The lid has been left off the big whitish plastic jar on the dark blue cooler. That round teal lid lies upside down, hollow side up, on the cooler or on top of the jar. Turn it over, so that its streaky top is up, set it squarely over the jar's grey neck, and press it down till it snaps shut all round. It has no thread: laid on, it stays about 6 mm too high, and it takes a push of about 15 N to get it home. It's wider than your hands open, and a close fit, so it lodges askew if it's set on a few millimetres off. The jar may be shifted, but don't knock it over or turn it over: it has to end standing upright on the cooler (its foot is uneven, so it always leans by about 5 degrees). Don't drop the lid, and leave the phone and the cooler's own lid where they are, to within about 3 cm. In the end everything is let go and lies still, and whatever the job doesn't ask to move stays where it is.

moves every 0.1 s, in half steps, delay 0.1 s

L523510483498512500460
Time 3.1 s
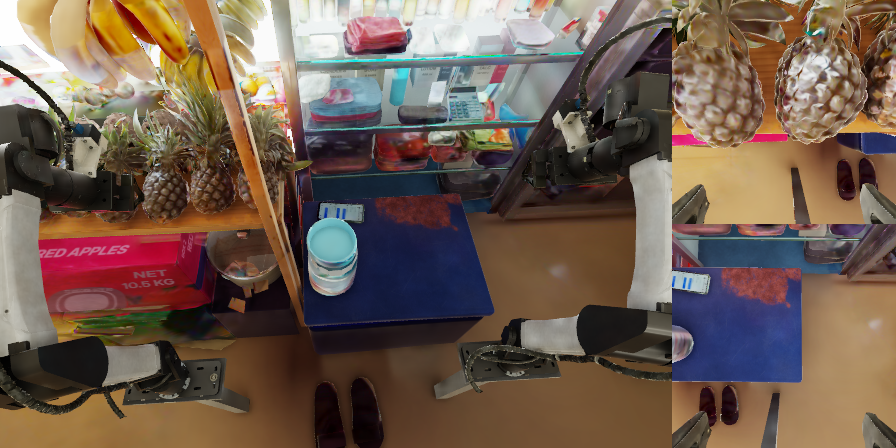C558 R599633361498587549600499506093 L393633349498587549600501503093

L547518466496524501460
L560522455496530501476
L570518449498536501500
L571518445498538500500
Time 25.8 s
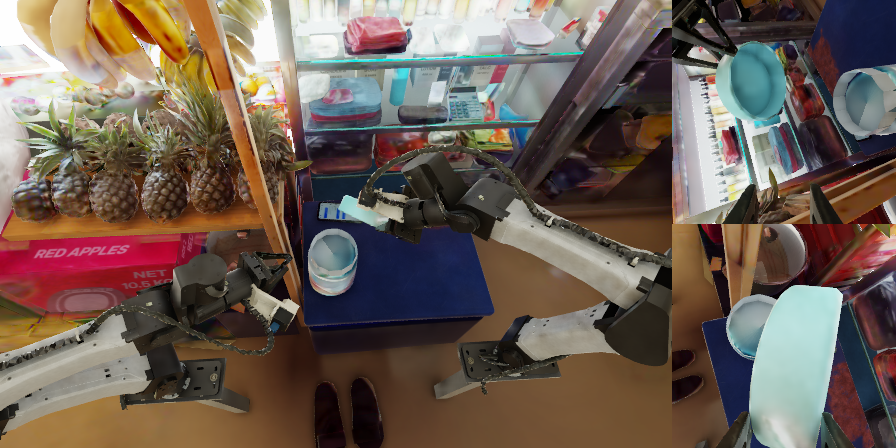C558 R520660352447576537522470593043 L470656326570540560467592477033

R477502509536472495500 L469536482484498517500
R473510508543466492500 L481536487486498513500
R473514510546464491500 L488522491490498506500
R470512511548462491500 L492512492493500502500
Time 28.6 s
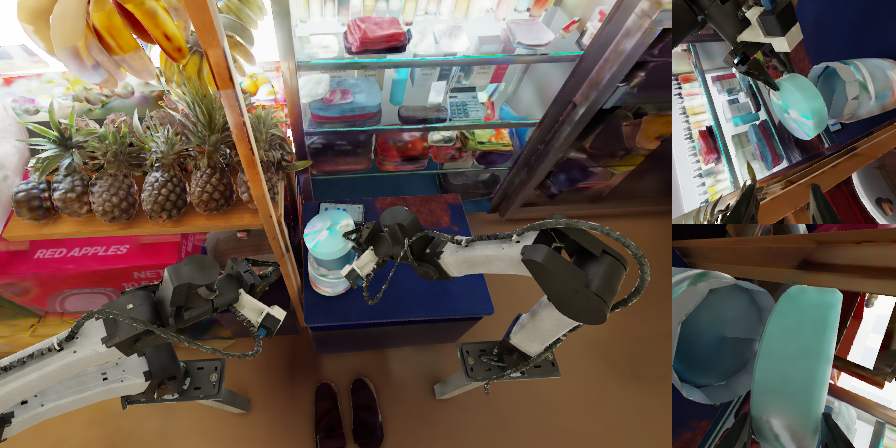C558 R503690356430556543451417527043 L466661324566550557460587470033

R496508493
R495506495
R497504495
R497502495
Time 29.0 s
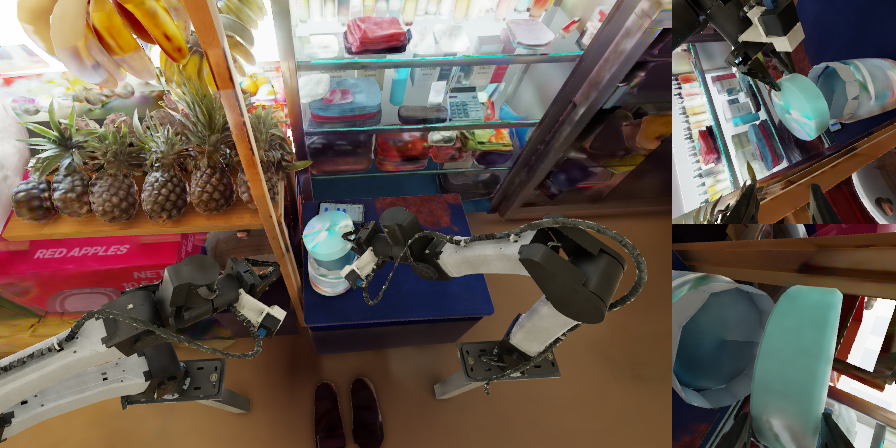C558 R503691356429556542451417527043 L466661324566550557460587470033

hold
hold
hold
hold
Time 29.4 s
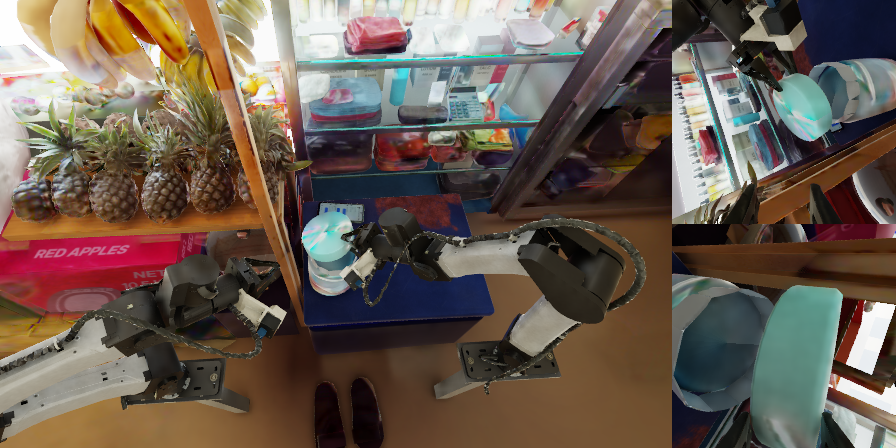C558 R502691356429556542451417527043 L466661324566549557461587470033

hold
R503518505501502502500
R504536507504502507500
R504548507504502507500
R502542509504500507500
R500516510506500510500
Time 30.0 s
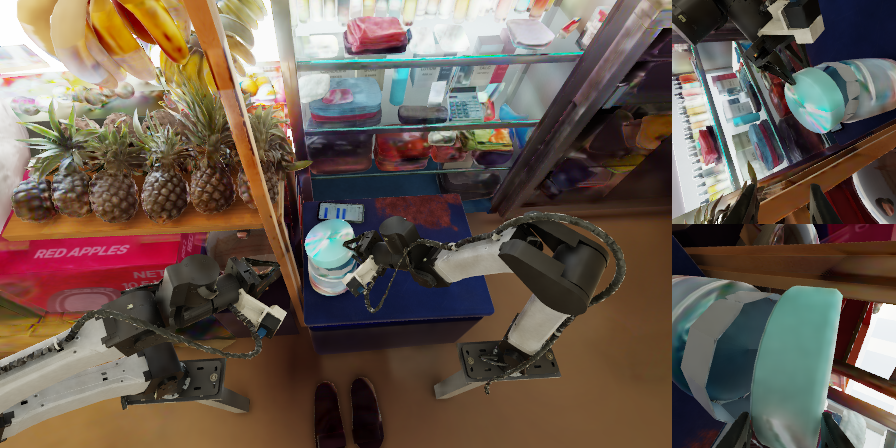C558 R503699355428556542451417527043 L466661324566549557461587470033

R510514502504500507500
R515514499
R516516496
R509518496
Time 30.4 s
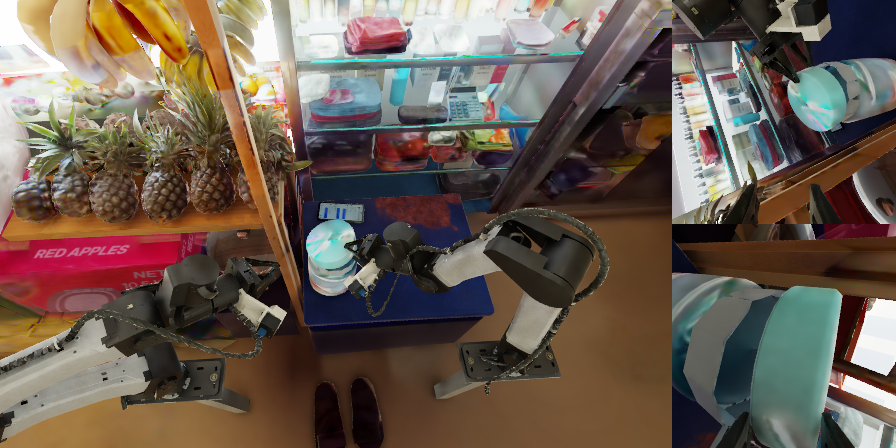C558 R504701355427553544454415525043 L466661324566549557460587470033

R507520498
R506520499
R509524498
R509528498495500497500
